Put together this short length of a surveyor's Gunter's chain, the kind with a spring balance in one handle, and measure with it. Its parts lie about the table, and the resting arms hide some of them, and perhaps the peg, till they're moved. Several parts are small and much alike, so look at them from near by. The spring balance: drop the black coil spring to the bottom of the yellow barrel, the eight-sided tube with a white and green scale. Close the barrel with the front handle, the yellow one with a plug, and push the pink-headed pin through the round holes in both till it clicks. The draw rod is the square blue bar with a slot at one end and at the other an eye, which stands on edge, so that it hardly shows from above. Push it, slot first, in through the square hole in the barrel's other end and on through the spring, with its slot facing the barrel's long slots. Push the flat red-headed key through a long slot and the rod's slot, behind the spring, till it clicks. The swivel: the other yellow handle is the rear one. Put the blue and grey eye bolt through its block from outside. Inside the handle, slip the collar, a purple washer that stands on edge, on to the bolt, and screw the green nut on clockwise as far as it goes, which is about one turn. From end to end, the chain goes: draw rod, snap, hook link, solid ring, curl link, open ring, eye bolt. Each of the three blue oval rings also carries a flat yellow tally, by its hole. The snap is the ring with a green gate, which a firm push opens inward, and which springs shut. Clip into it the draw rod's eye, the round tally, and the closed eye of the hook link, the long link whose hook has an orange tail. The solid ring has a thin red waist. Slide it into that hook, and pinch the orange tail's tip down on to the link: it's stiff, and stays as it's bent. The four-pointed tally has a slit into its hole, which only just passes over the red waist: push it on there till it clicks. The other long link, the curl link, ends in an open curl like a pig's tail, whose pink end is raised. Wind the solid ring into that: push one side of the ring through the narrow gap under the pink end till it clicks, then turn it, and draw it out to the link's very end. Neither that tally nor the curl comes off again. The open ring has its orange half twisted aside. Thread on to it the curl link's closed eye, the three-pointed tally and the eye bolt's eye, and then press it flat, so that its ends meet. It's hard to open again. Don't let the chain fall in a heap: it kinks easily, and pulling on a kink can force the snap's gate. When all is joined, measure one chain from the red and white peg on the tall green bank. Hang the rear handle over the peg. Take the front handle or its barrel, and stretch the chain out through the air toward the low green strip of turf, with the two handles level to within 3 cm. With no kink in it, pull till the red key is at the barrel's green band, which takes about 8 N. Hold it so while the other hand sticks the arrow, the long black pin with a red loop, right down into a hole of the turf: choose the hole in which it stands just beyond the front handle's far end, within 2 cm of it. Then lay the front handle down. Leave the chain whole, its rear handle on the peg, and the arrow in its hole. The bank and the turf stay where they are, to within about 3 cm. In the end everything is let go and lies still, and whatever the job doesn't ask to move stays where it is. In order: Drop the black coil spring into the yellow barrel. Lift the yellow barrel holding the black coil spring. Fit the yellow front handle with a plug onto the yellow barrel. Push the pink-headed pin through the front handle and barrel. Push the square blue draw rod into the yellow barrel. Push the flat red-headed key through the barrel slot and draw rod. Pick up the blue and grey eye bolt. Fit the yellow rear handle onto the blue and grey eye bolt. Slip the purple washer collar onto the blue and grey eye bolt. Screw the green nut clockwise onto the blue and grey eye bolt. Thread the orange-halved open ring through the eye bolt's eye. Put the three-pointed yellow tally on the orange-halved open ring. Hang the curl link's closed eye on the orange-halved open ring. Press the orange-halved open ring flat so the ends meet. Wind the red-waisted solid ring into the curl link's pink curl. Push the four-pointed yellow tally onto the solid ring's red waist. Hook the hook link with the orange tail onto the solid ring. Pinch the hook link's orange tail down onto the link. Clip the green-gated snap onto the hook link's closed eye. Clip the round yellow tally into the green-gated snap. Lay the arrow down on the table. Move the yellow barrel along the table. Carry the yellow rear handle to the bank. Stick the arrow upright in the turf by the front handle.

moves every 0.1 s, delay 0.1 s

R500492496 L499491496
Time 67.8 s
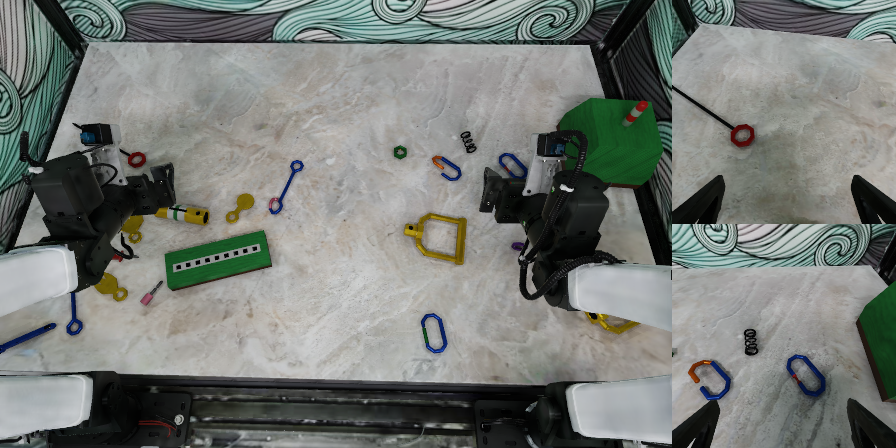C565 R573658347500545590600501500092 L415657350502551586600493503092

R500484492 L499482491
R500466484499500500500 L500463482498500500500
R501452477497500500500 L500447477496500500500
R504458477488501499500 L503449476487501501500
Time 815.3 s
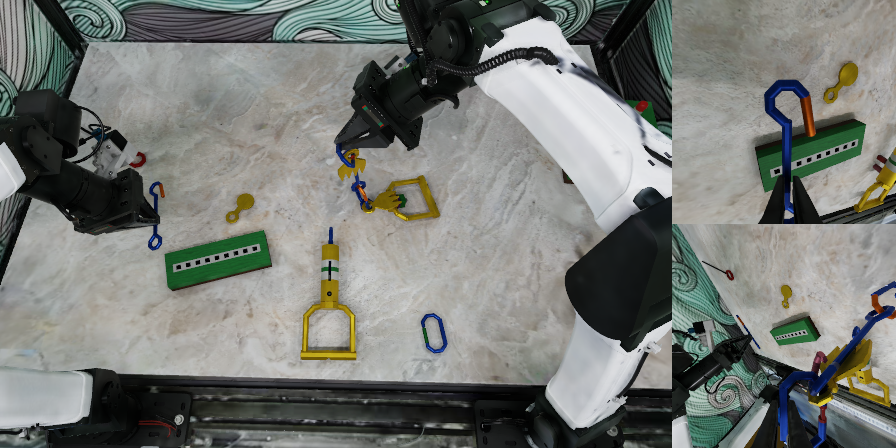C565 R500622337430571496568564464006 L430652324536593510592463514006

R498503495503496499496 L546476509497502486495
R498503495502496499496 L547476506496502486495
R498503495502496499496 L546476504496502486495
R498503495502496499496 L546475501495502486495
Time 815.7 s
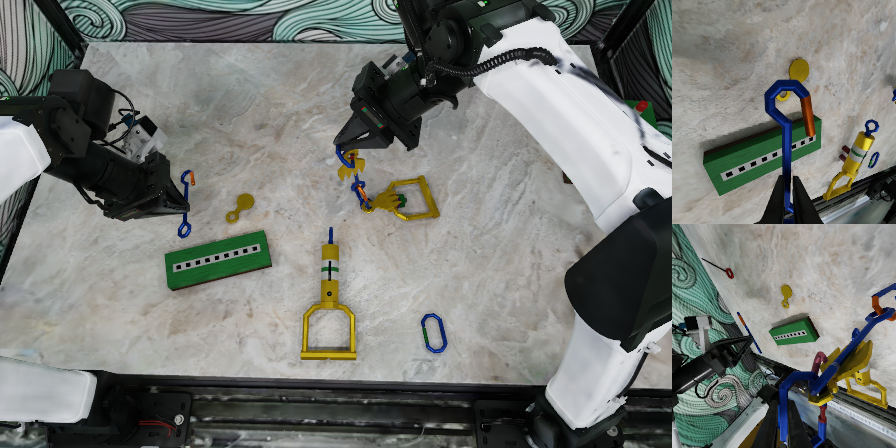C565 R499622337430571496568565466006 L443647327545589506588454512006

R498503495502496499496 L546475499494502485495
R498503495501497499496 L546475499494502486495
R498502495501497499496 L546475496493503486495
R499502495 L547474494493503486495
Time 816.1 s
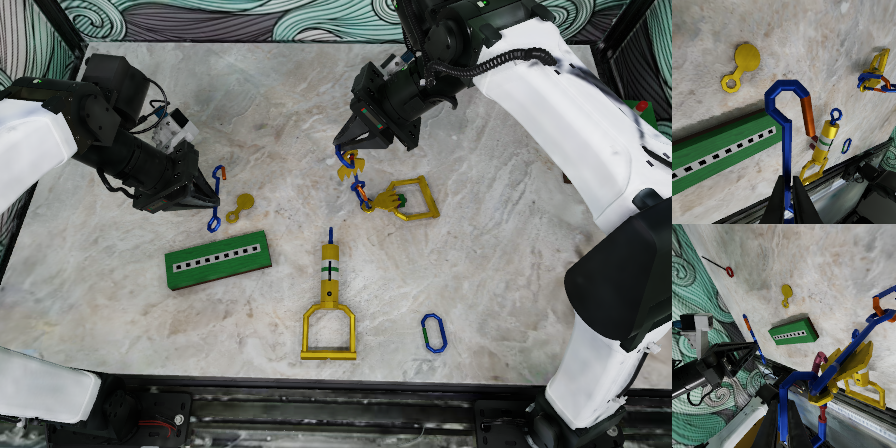C565 R499622337430571495569565468006 L457642326555584498583446512006

R499502495 L545474493493503487495
R499502495 L545473490492503487495
R499502495 L545473488491504487495
R499502495 L543474487490504488495
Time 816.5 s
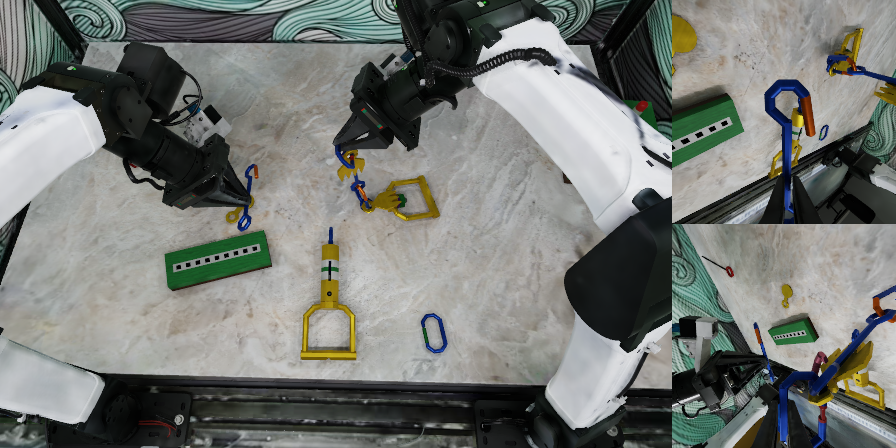C565 R499622337430571495569565468006 L469637323560579491580441512006

R499502496 L542474485490504488495
R500502496 L538475485490503489495
R500502498 L534476486491503490495
R501502498 L525479490493502492495
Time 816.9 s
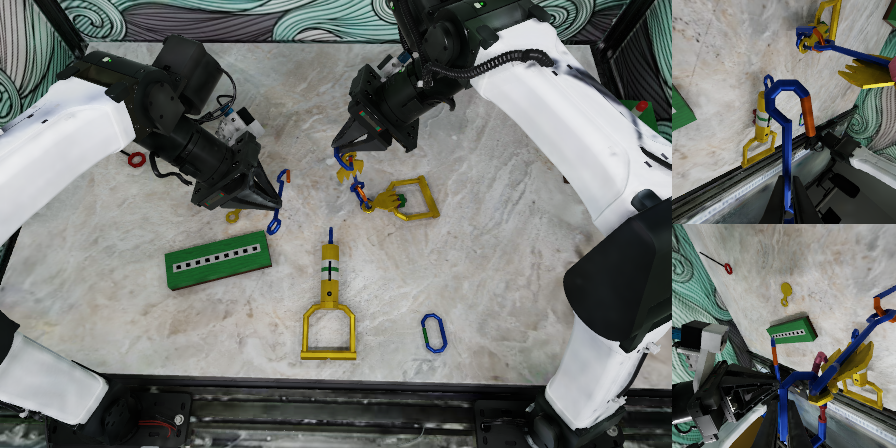C565 R499622336431572495570565470006 L481632318565573481576436513006

R501502498 L522481494495501493495
R501502498 L520483497496500494495
R501502498 L520483498497500494495
R501502498 L518484499498500495495
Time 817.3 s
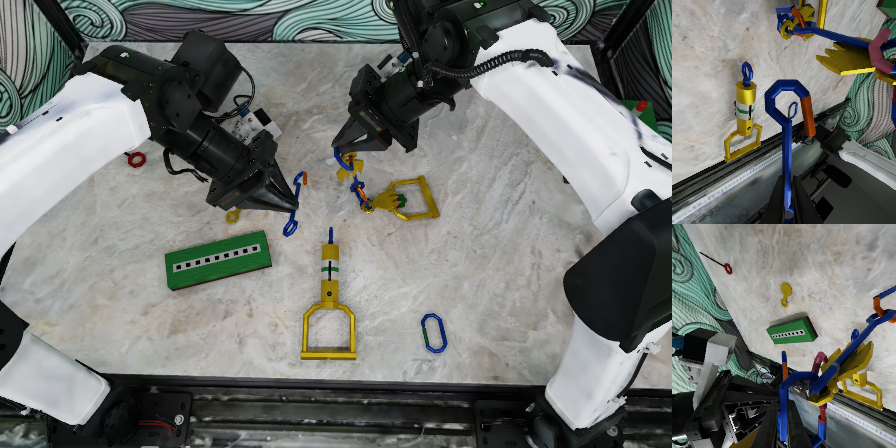C565 R499622336431572495570565470006 L485630317566572478575436515006

R501502498 L515485500498500495495
R501502498 L514486502499500495495
R501502498 L514486502499500495495
R500501498 L514486501500501495495
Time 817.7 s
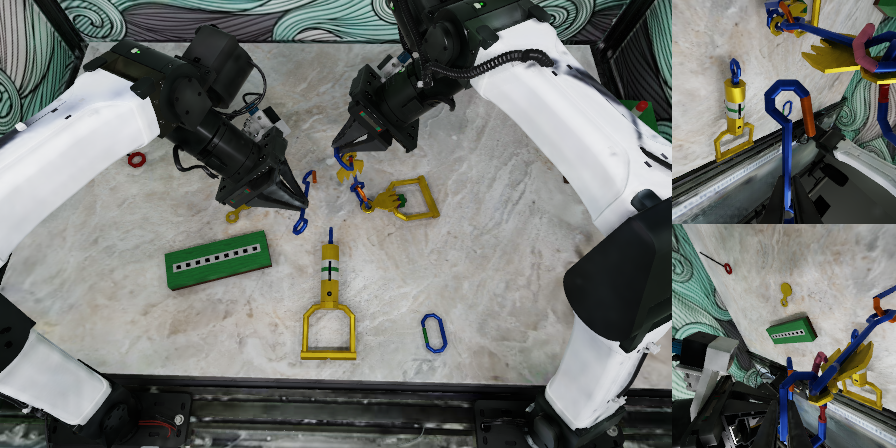C565 R499622336431572494570565470006 L487629317566572477575436516006

L515486501500501495495
L512487501500501495495
L509488501500500495495
L507489502500500495495
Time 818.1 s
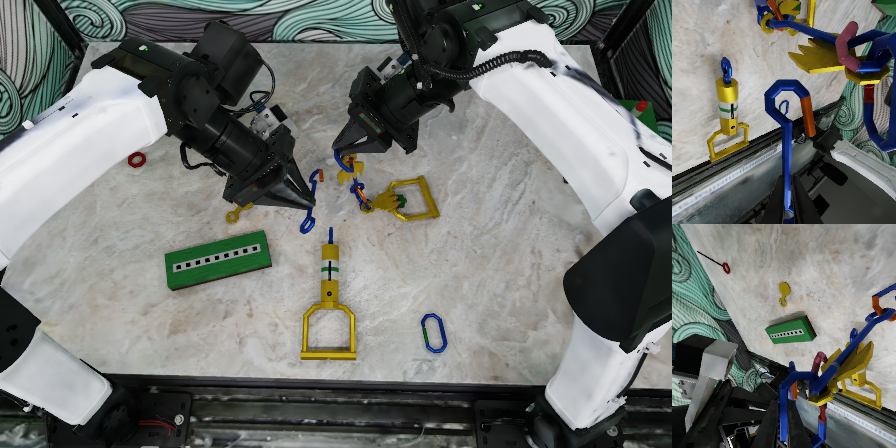C565 R499623336431572494570565470006 L489628317566571477575436516006

L507489501501501495495
L507489501501501495495
L507489501501501495495
L507489501501501495495
L507489501501501495495
L507489501501501495495
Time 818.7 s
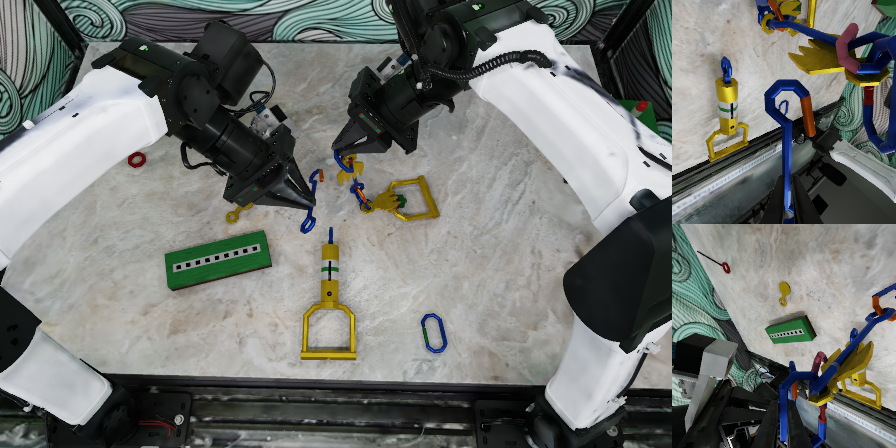C565 R499623336431572494570565470006 L490628317566571477575436517006

L506491501501501496495
L504493501501501497495
L502497500
L501498500
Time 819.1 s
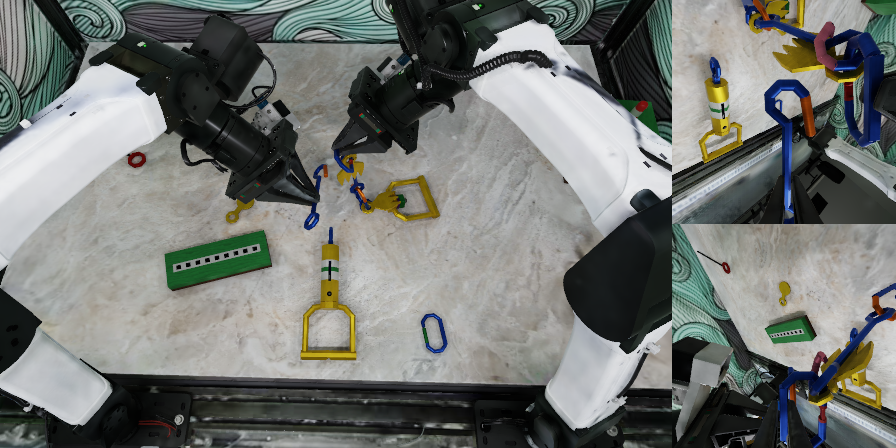C565 R499622335431572494570565470006 L491626318568569477573433516006

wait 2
L504498501499500498495
L508497502499501497495
L508497502
L508497502
L507497501
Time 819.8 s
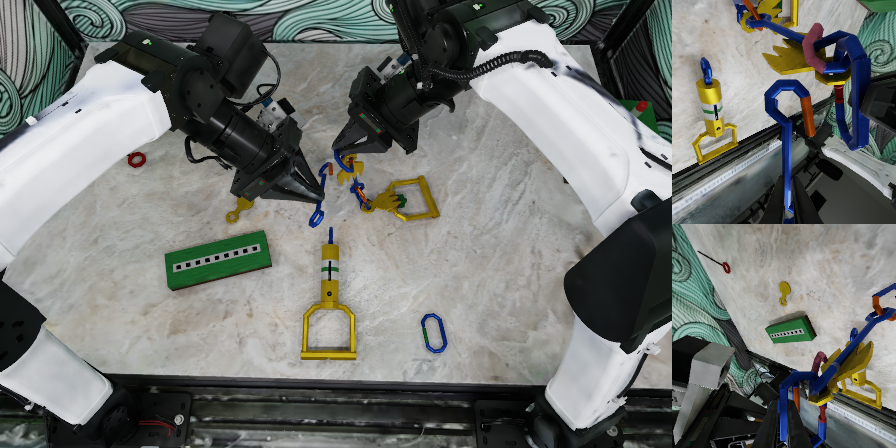C565 R499622335431572494570565470006 L493625318570568476572432516006

L507496502499500498495
L507495502
L507494503
L506495502
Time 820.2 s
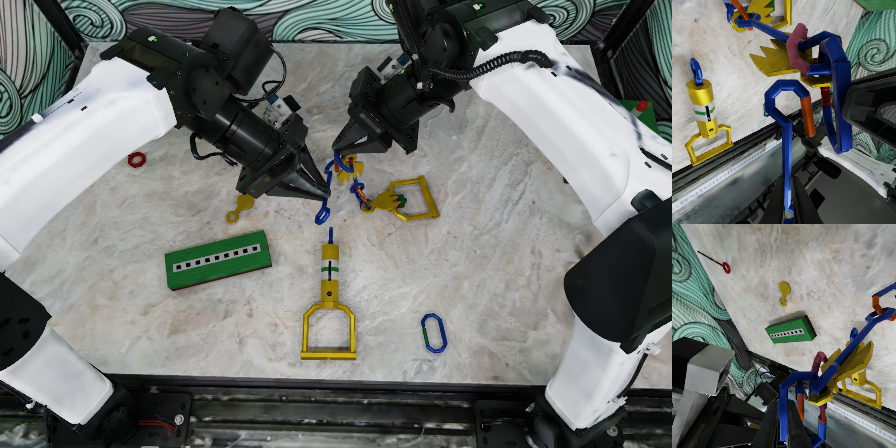C565 R499622335431572494570565470006 L495624319570567476571431516006

L503497500
hold
hold
hold
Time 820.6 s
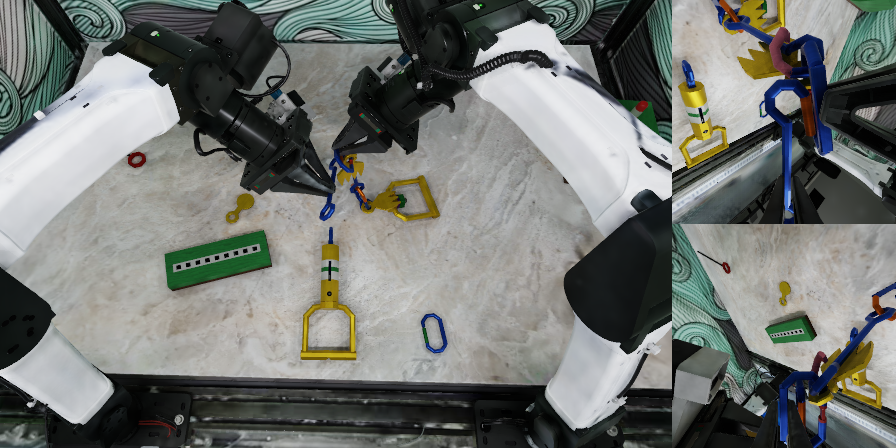C565 R499622335431572494570565469006 L496623319571566476570431516006

hold
hold
hold
hold
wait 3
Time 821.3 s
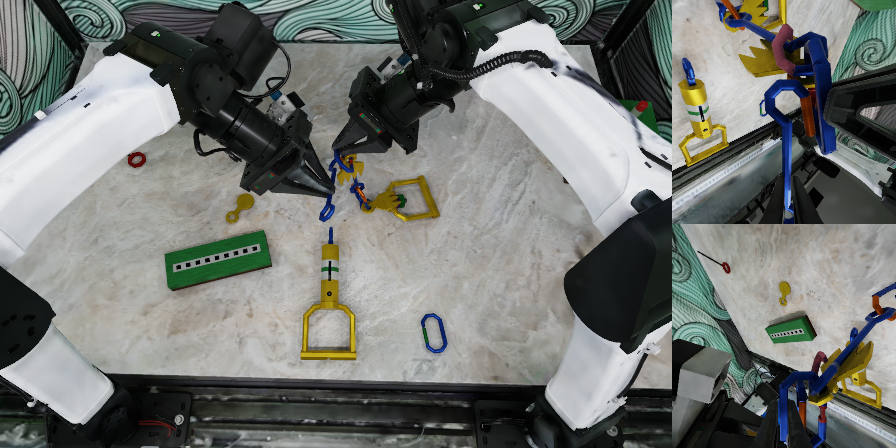C565 R499622335431572494570565469006 L496623319571566476571431516006

hold
L502498501
L504496502499500500495
L506493503
L508491502499500499495
L508491500
L508491500
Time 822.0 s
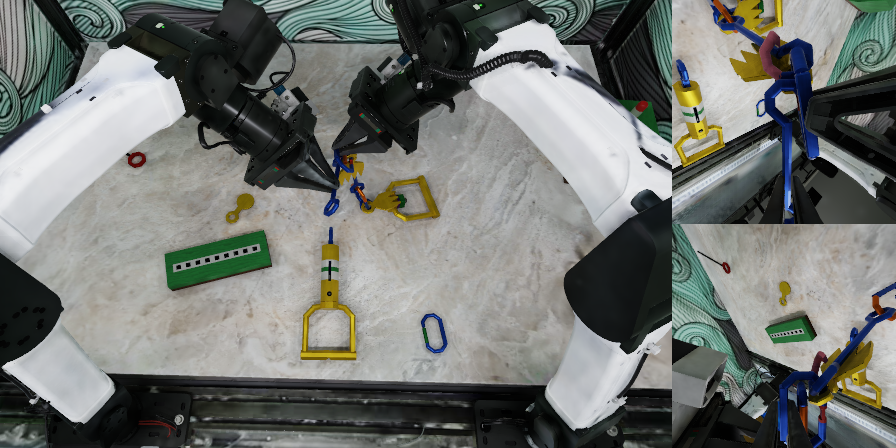C565 R499622335431572494570565469006 L498621320571566475570431517006

L505494500
L503496499
L502498499
L502498499
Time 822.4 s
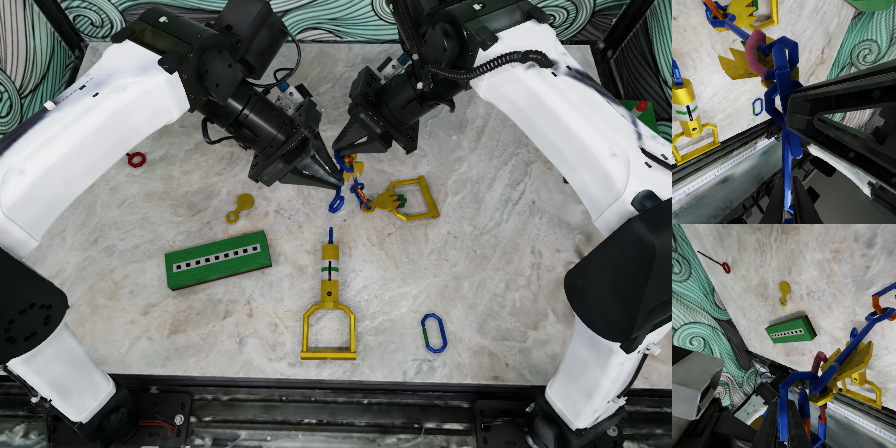C565 R499622335431572494570565469006 L499620320571566475570431518006

L501498499
L501498500
L501498500
L501498500
L501498500
L501498500
L501498500
L501498500
L501498500
L501498497501500501495
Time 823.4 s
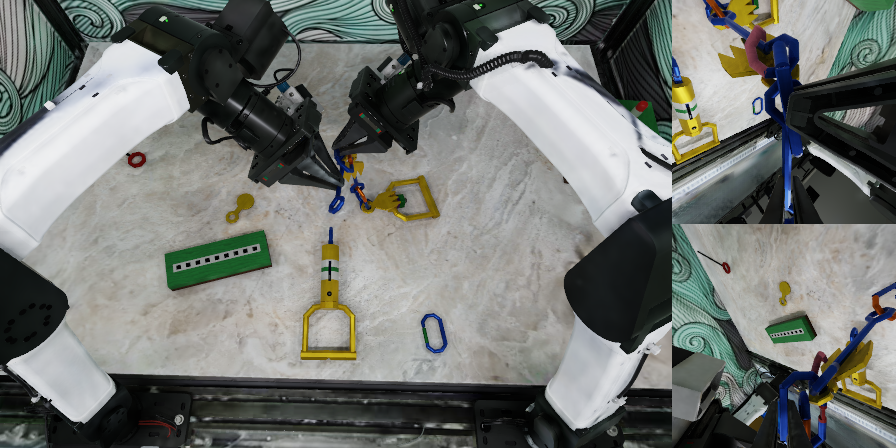C565 R499622335431572494570565469006 L499620320571566475570431518006

L501498495502500502495
L501497493
L499496491503500502495
R499499502 L498495490
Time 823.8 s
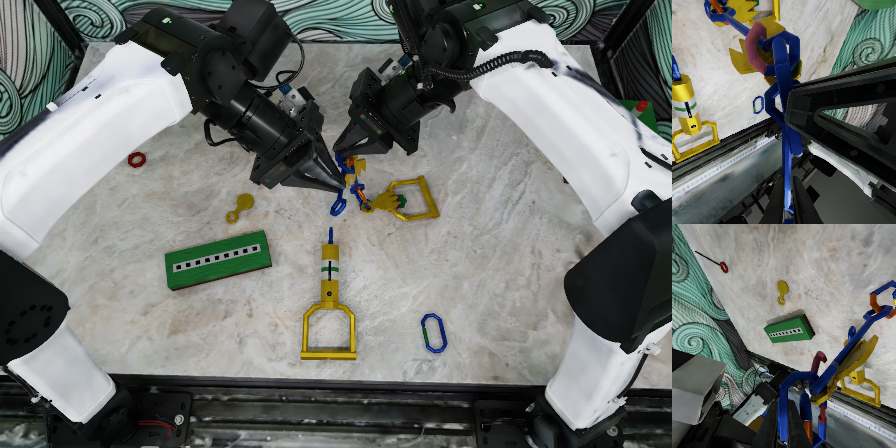C565 R499623335432573493571563469006 L500620319570567474571432518006

R498499503 L497493488
R498499503 L498492487
R499499502 L498491487
R499499502 L498490489
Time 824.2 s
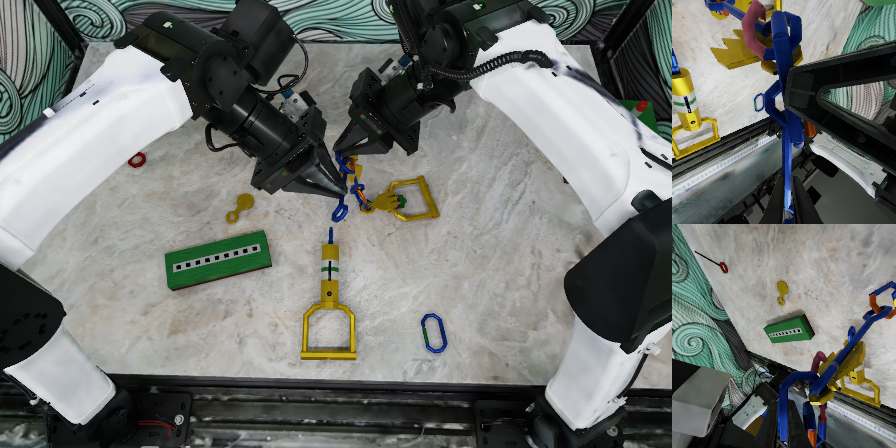C565 R499623335432573494571564469006 L500620316569568474572433518006

R499499502 L498489489
R499499502 L498489489503500499495
R499499502 L498489488503500498495
R499499502 L498490491503500498495
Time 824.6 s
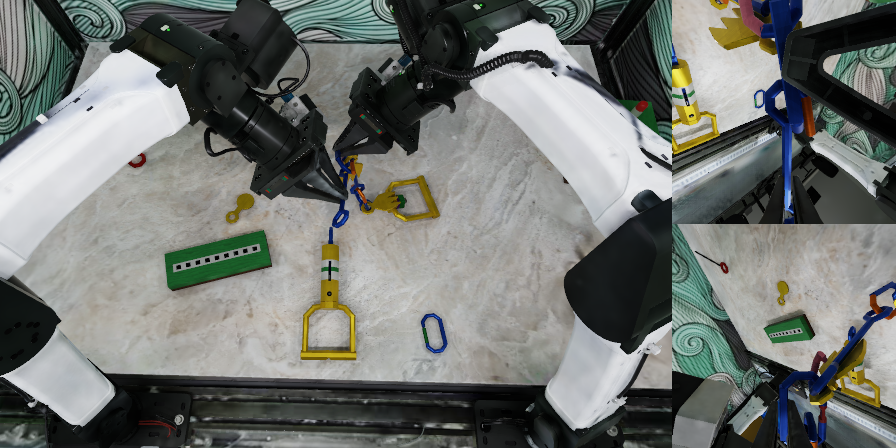C565 R499623335431573494570564469006 L500618314569568474573433517006

L496493494
L496496496
L496497497
L496497497
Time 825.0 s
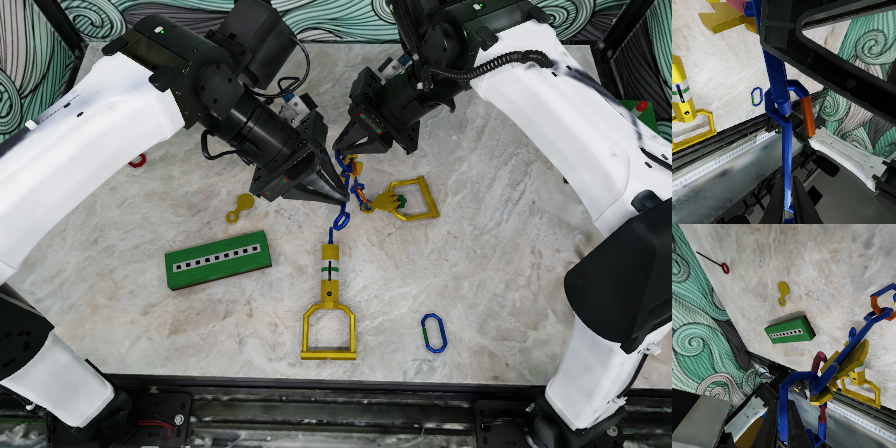C565 R499623335431572494570564469006 L500617313569568474572433517006

L496497497
L496497497
L496497497
L496497498
L498497499
hold
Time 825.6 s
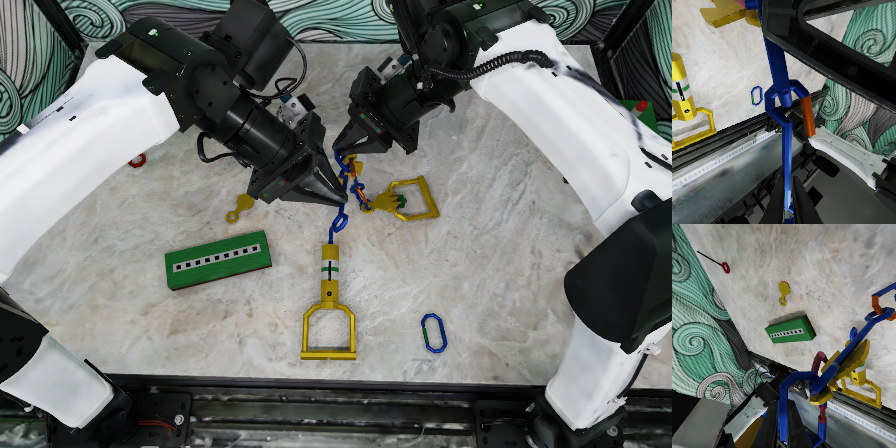C565 R499622335431572494570565469006 L500616312570567475572432517006

hold
hold
hold
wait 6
R500501500500500500514
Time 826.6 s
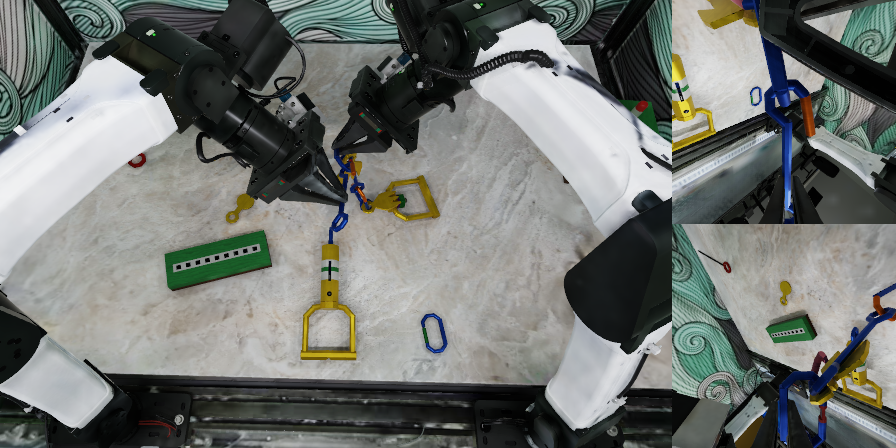C565 R499622335431572494570565470007 L500616312570567476571432517006

R500501500500500500511
R500501500500500500508
R501502499
R502504498 L501498501
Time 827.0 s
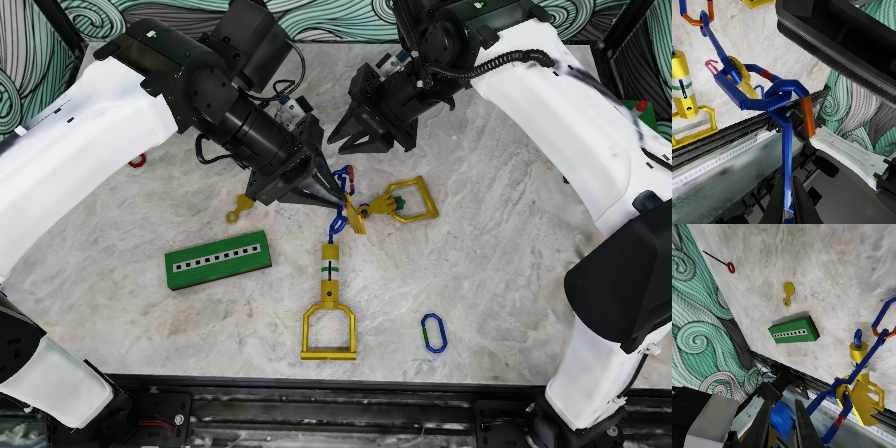C565 R498621336430571495569566471016 L499617312569568475572433518006

R502505498 L501498502
R511497499 L501498502
R519489500 L501498502
R524486505503499500500 L501498501
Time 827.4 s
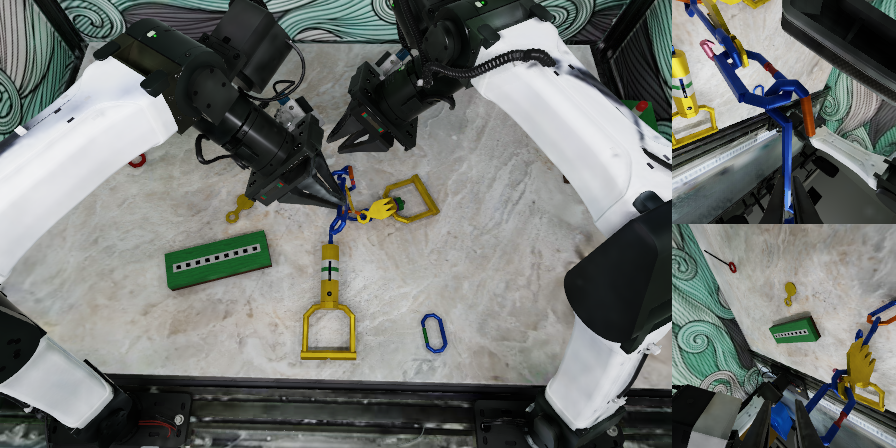C565 R500618337429570497568568473016 L499617312569568475572433518006

R528488511506498502500 L501498501
R522501514510496503500 L501498502
R514506516515493505500 L501498502
R507510517520492507500 L501498501
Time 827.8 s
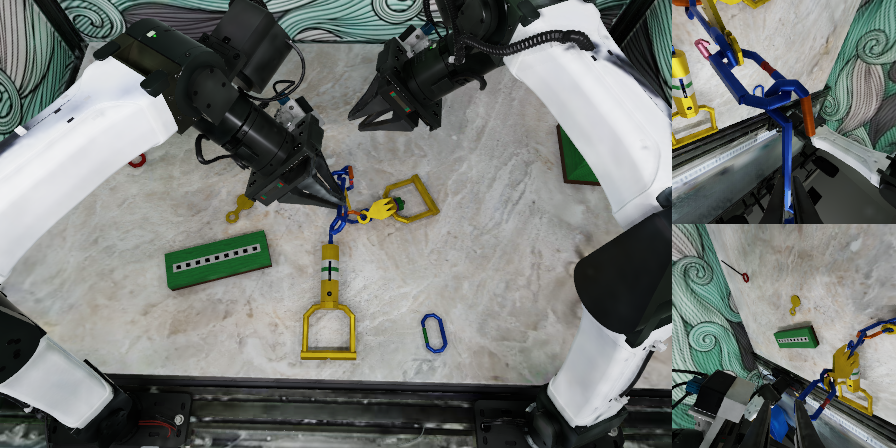C565 R506615343426568503566573481016 L499617312569568475572433518006

R504512518522491508500 L502498501
R504510520524492508500 L501498503
R504507522527492509500 L500497505500499499495
R505505520528492508500 L500496506498497499495
